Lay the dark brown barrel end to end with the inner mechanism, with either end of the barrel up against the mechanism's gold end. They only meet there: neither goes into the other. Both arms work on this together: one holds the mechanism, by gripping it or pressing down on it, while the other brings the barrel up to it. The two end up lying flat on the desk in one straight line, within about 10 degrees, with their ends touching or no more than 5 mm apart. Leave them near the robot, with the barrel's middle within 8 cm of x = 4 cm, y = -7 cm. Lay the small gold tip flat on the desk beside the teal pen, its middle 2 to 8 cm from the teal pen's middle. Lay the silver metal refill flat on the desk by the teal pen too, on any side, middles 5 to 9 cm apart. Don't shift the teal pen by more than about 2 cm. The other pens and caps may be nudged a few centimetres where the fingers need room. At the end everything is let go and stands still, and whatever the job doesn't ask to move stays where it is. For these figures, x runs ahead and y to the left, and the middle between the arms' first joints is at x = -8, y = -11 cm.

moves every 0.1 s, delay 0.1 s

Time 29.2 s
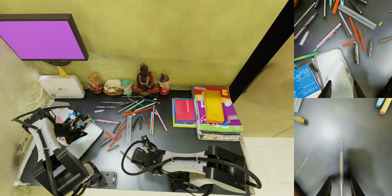C558 R498722301487591539594498535027 L421691320546584529556498417031

R499502500
hold
hold
hold
hold
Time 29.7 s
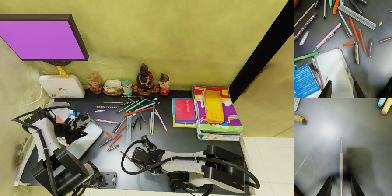C558 R498722301487591538593498536027 L421691320546584529556498417031

R500500500500500500473
R500500500500500500473
R500500500500500500493
hold
hold
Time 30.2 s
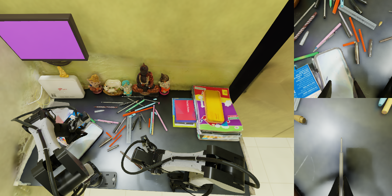C558 R498722301487592538593498536005 L421691320546584529556498417031

hold
R494487502502500506497
R489475504504500513497
R498466518504503511497
R511465530501506504497
R519475536499506499497
R512478539500503501497
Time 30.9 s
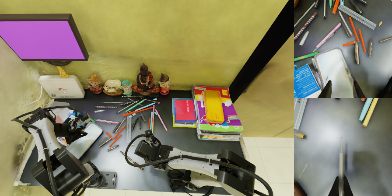C558 R502716307485590540596503528005 L421691320546584529556498417031

R510483534501501501497
R511488533501500499497
R512492535500500499497
R511494535500500499497
R507498532501500500497
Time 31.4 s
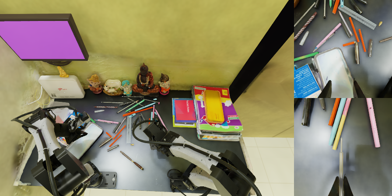C558 R511714322492592539598500518005 L421691320546584529556498417031

R503502527501499500497
R502504523501500500497
R501502520501500500497
R500499519
R497499515
